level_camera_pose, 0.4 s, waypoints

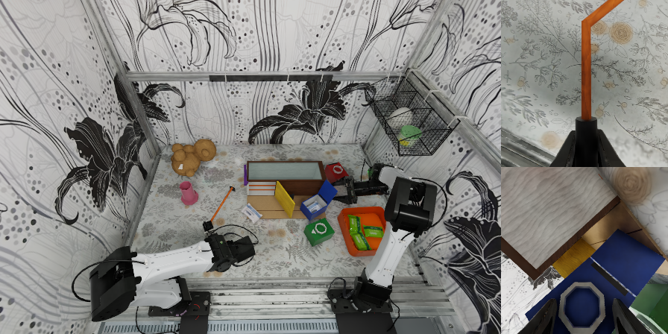R 342 799 532, -86 47 19, 23 69 -69, 56. L -124 829 291, -22 87 44, 91 2 42, 17. Camera 908, 0 77 64, 100 0 0
R586700383414547519523569431056 L469707323478587544591502542017

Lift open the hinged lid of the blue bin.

R595694376414548516526569432057 L469707323478587544591502542000
